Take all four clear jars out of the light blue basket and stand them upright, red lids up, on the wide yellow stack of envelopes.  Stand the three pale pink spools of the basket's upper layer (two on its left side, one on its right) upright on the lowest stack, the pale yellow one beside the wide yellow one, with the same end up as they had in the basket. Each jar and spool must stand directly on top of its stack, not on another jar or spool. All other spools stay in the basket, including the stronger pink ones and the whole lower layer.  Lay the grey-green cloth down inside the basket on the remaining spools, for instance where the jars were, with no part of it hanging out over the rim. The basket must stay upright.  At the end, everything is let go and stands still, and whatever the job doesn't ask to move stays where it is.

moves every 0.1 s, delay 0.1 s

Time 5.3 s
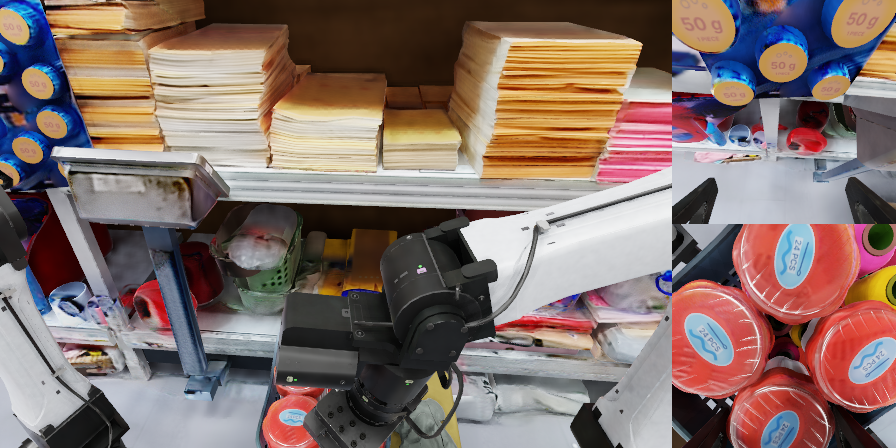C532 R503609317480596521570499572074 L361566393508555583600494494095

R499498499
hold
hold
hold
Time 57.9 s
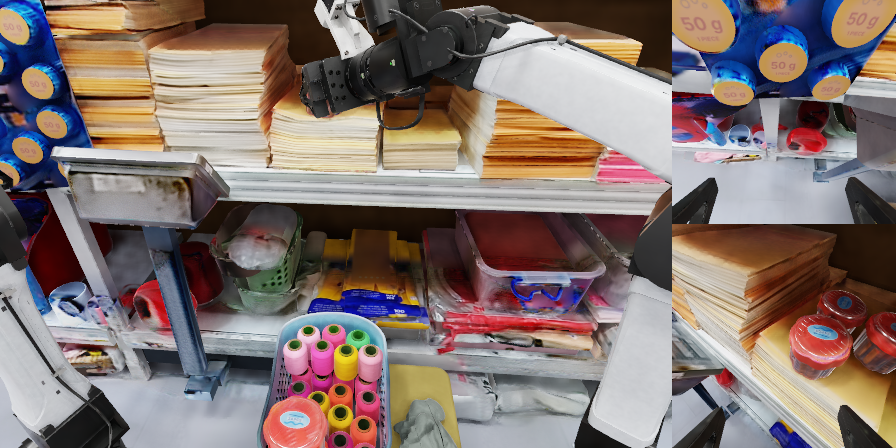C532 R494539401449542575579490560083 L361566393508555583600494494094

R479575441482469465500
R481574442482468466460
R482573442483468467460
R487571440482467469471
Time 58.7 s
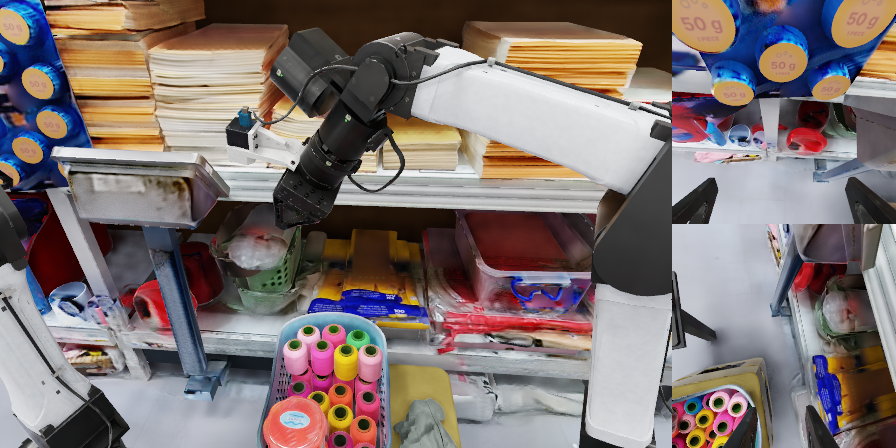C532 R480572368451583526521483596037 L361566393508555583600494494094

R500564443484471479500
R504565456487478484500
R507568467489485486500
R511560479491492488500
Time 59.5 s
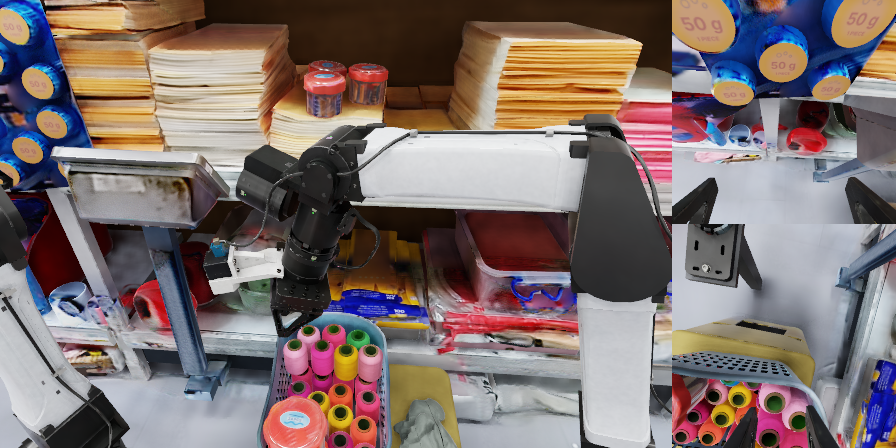C532 R480600350467594499488497599037 L361566393508555583600494494094

R508511494496499495500
R509511493496499495500
R510511493496499494500
R510511493496499494500
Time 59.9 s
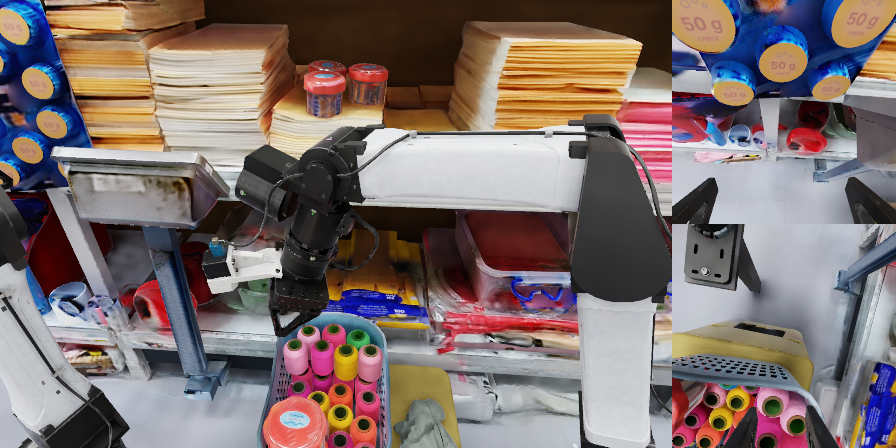C532 R479600350466594499488497599037 L361566393508555583600494494094

R508509494496500495500
R506508496497500496500
R504506498498500497500
R502504499
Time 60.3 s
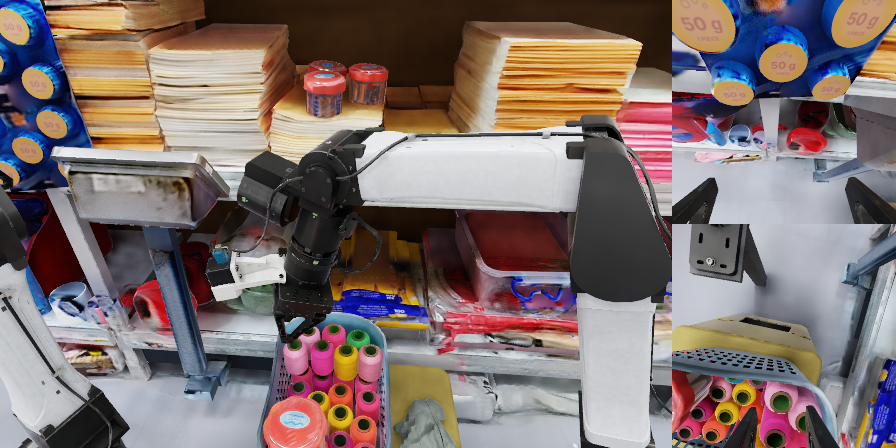C532 R481602348470595496487500599037 L361566393508555583600494494094

R501502500
hold
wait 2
R499502501501497501500
R498505502501494502500
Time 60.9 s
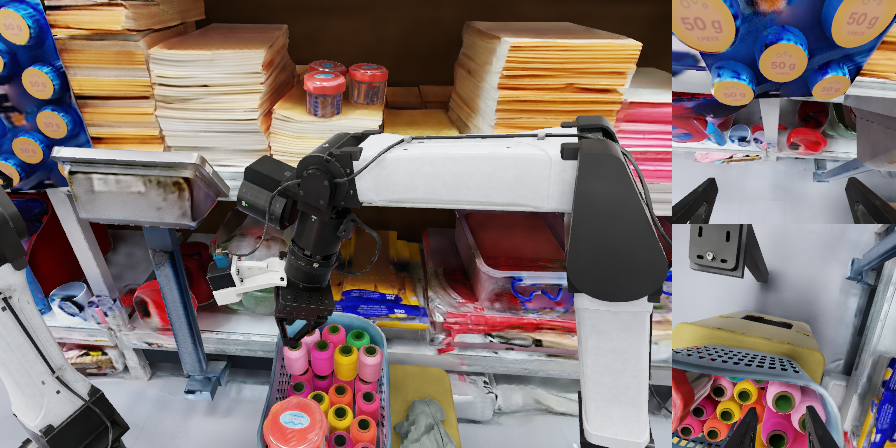C532 R482603348471596495487501599037 L361566393508555583600494494094

R498509502501494502500
R496510504501496503500
R496511503501498503500
R496510504501499503500
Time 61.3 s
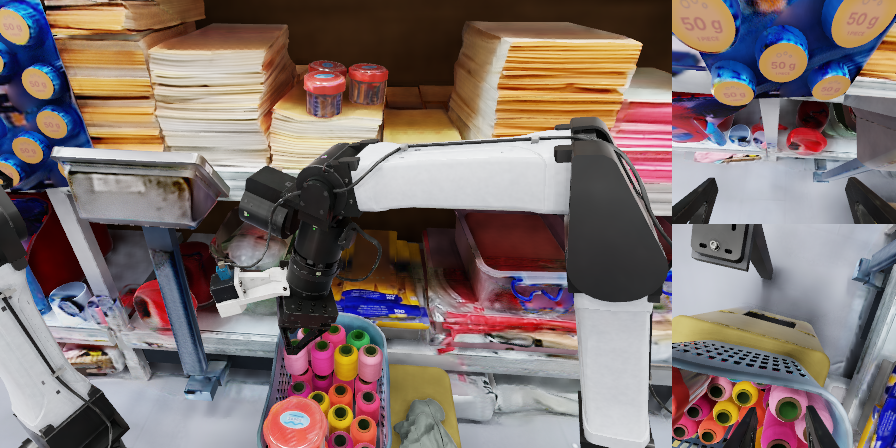C532 R482607347472596493482502598037 L361566393508555583600494494094

R497507504
R499505503501500501500
R500504502
R500504502
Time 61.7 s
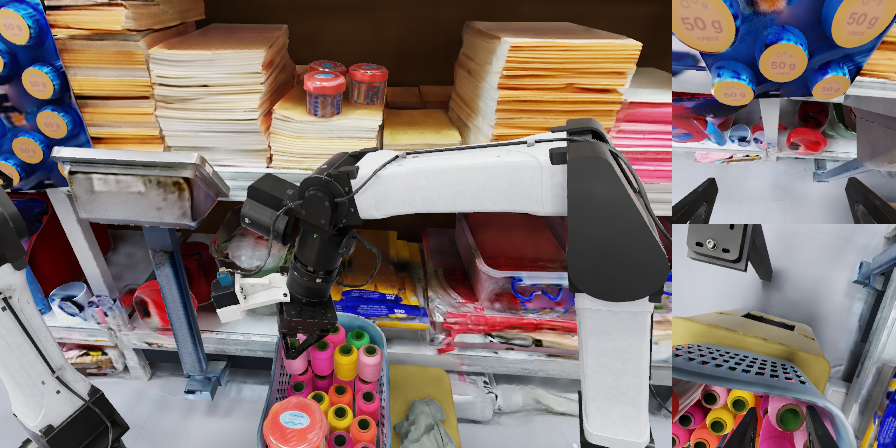C532 R482608347471595493481501598037 L361566393508555583600494494094

R500504502
R500504502
R501504502
R500504502
R501504502
R501504502
R501504502
R501504502
R501504502
R501504502
R501504502
R502502501
R503500501
R503496501500501499500
R503492501
R502488501500504499500
R500484502501505501500
R497489503501506502500
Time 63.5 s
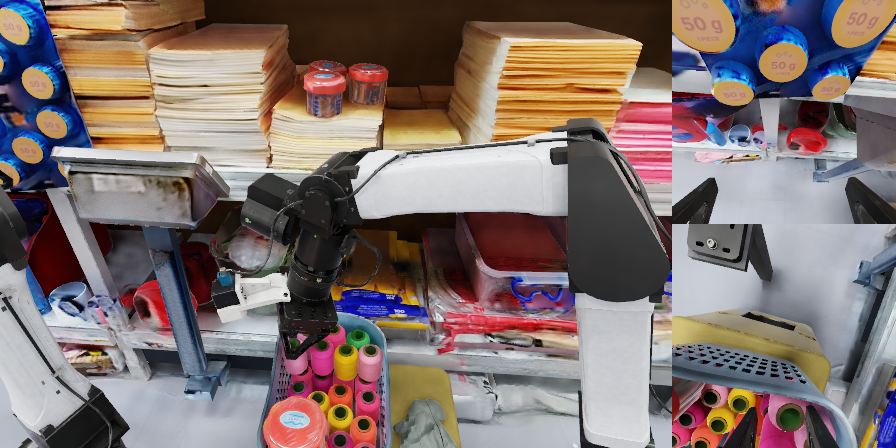C532 R482608347472596493481502598037 L361566393508555583600494494094

R496494505502506503500
R497498505502504503500
R498502504502503502500
R502503502
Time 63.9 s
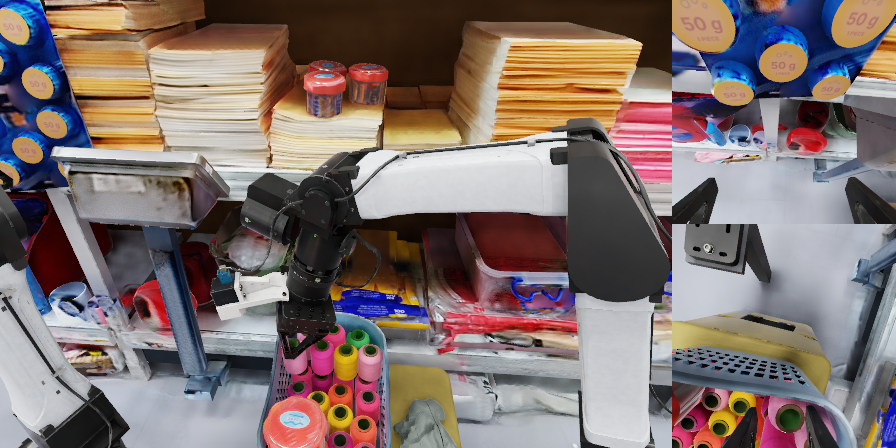C532 R482608347470595494484502599037 L361566393508555583600494494094

R503505501
R503504502
R503504502501502498500
R503504502500502497500
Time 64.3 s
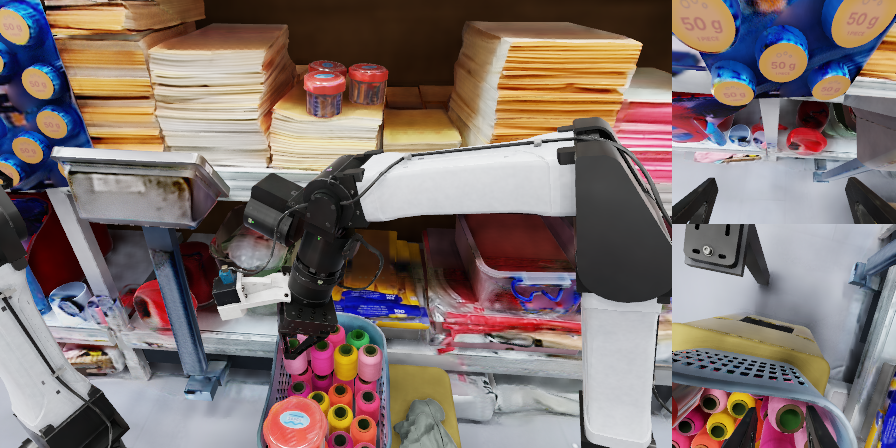C532 R482608347468595494484501599037 L361566393508555583600494494094

R503504502500502497500
R504504502500502497500
R503504502500502498500
R503504501500502498500
R503504501500502498500
R503504501
R503504501
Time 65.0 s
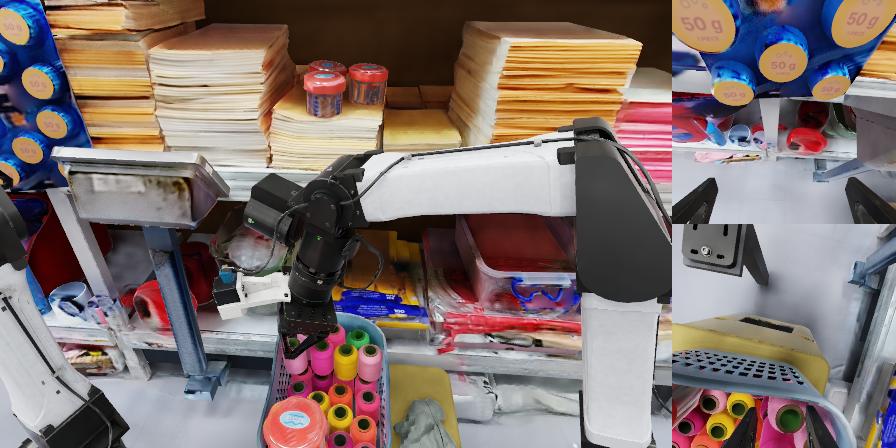C532 R482609347469595495485500599037 L361566393508555583600494494094

R502503500
R502503499
R502503499
R501503500
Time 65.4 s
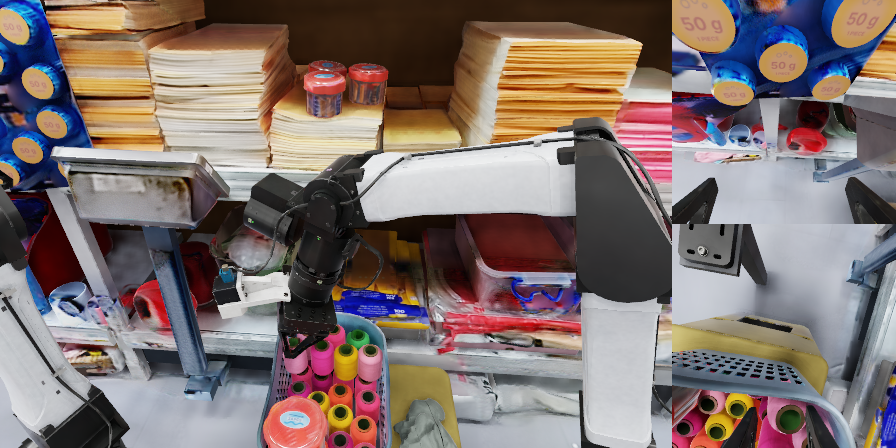C532 R482609348469595496486500599037 L361566393508555583600494494094

R501503499
R501503499
R501503499
R501503499
R501503499
R501503499
R501502499
R502503499500500498485
R503503499500500498485
R505499495498500497492
R509496492497500496500
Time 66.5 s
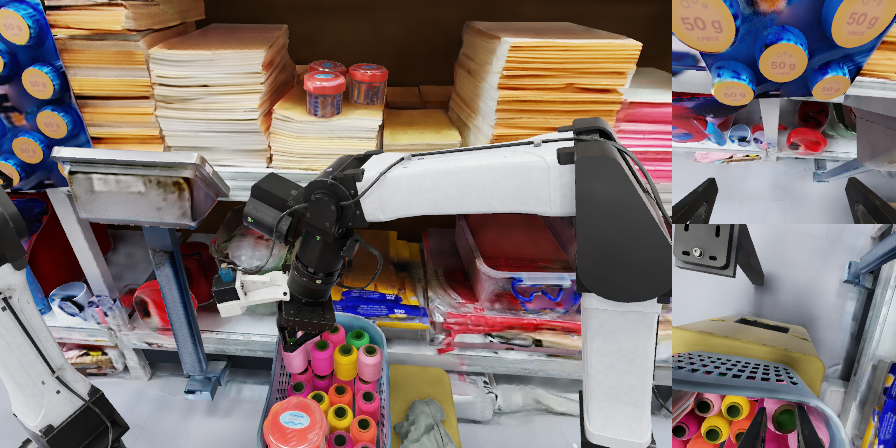C532 R481608348468595497487499599023 L361566393508555583600494494094

R510486489497500495500
R510477485497500495500
R509467484498500495500
R505458485
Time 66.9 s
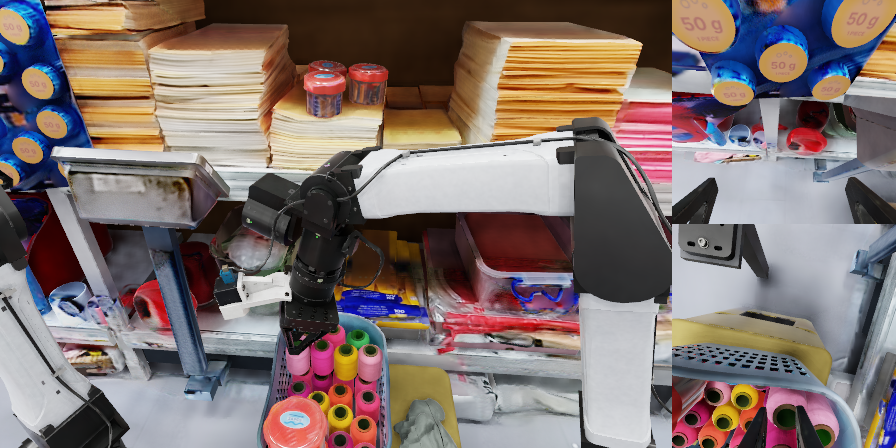C532 R484608346475597494488503599023 L361566393508555583600494494094

R499446491501501503500
R496439496502503506500
R493445496503504507500
R493454492503505507500
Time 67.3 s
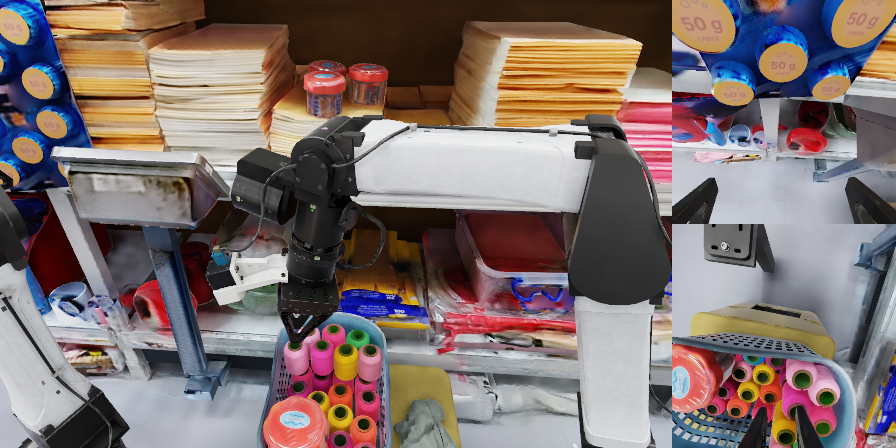C532 R485597344477597494490503599023 L361566393508555583600494494094

R495466478502507506500
R496471468502509507500
R498473458503509508500
R500471452503509510500
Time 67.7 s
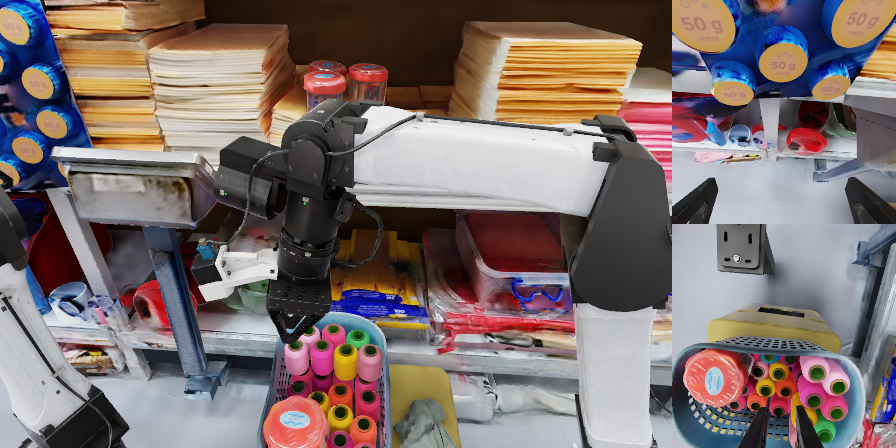C532 R484593336479598496496503600023 L361566393508555583600494494094

R499469457503507513500
R495470463503506515500
R493479478503504515500
R491485488502502515500
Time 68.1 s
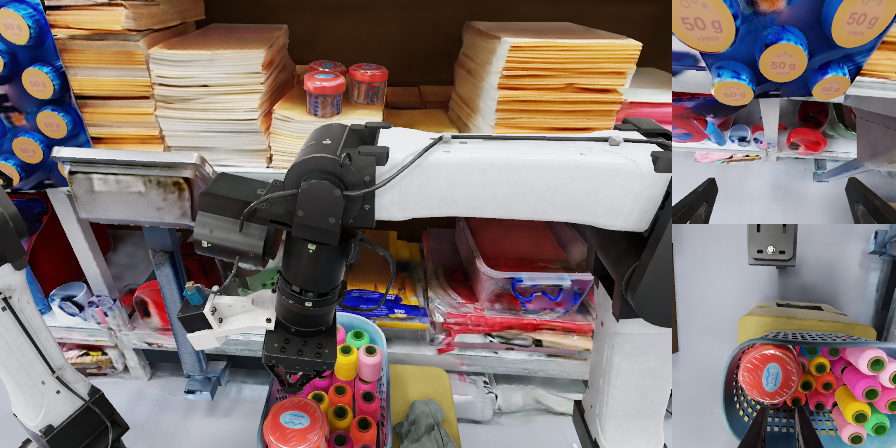C532 R486594321480598498500502600023 L361566393508555583600494494094

R492489496502501513500
R493489499501500512500
R491481500502499513500
R490475499501499514500
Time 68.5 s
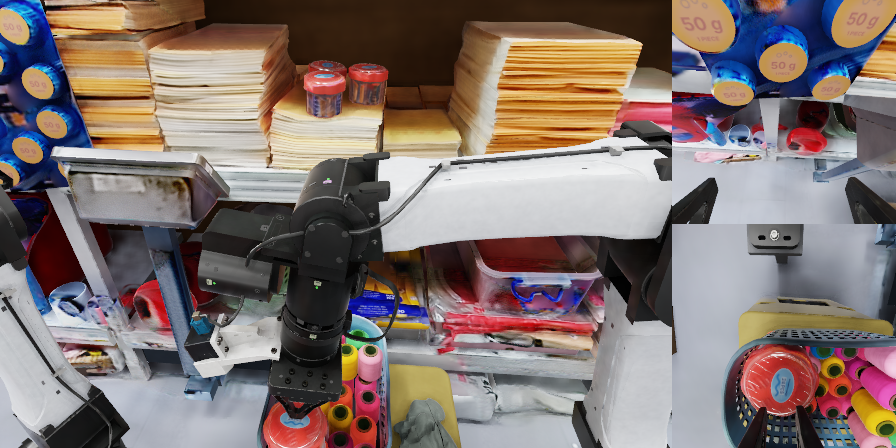C532 R488601319483599498501502600023 L361566393508555583600494494094

R488469500502499515500
R489468500501499514500
R490469499501499513500
R491470499501499513500
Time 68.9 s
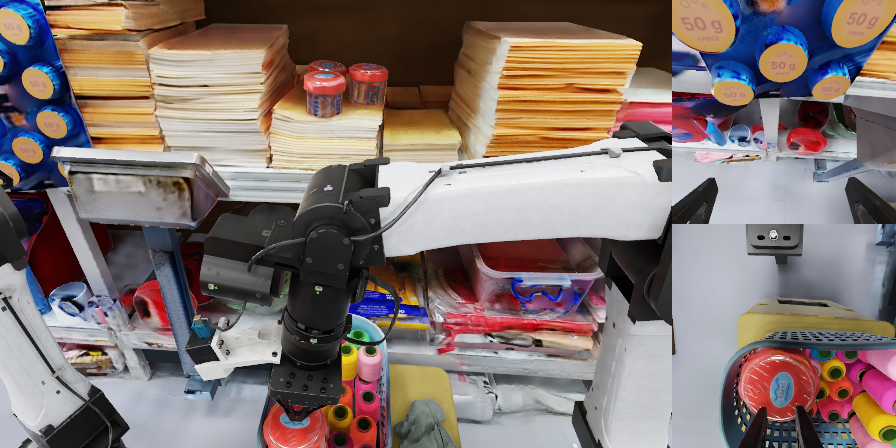C532 R487601319481598499501502600023 L361566393508555583600494494094

R491472499501499512500
R493478499501499510500
R494487499501499506500
R496496499
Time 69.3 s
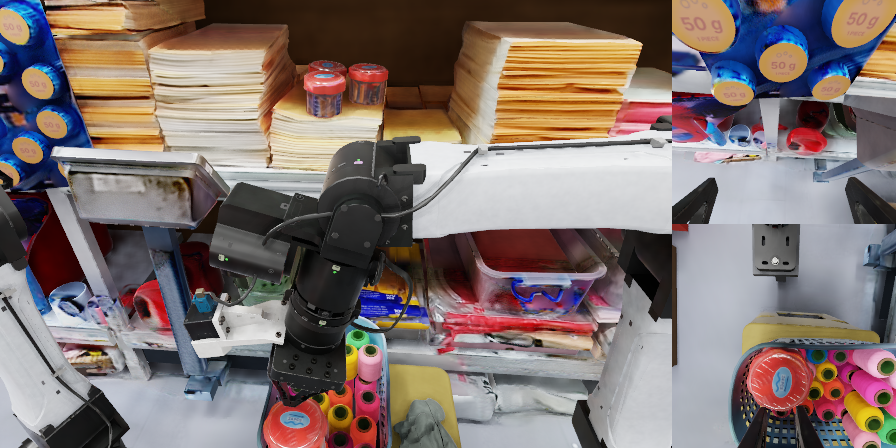C532 R486594319471596500501501600023 L361566393508555583600494494094

R498501499
R499502500
R499502501
hold
R500502501
R500502501
R500502500
R500502501
R500502500
R500502500
R497505509500494499516
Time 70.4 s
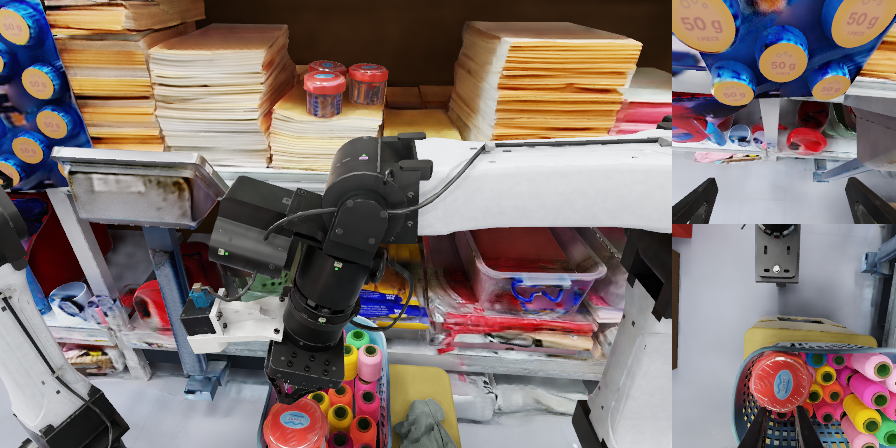C532 R485593319469595500501500600023 L361566393508555583600494494094

R494507518500487499516
R490513540500483499509
R489518559500481500500
R493522566499484501500
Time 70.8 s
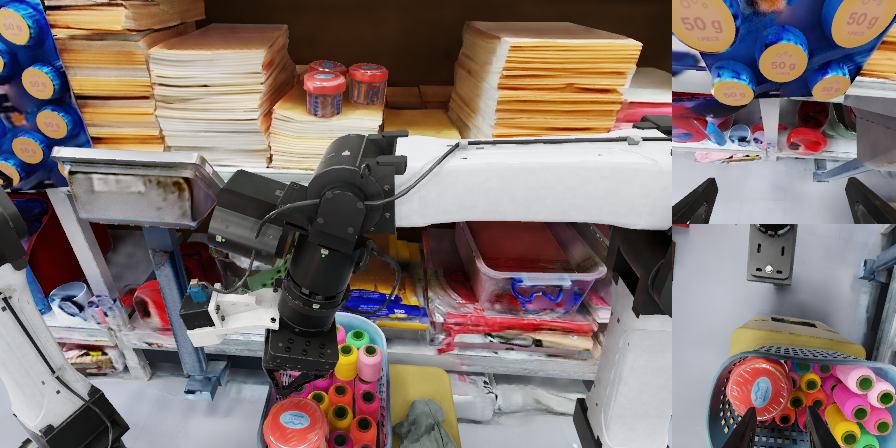C532 R483595327471596499492499600038 L361566393508555583600494494094

R496524563498486501500
R499519538497491501500
R499512517497495501500
R500505500497496501500
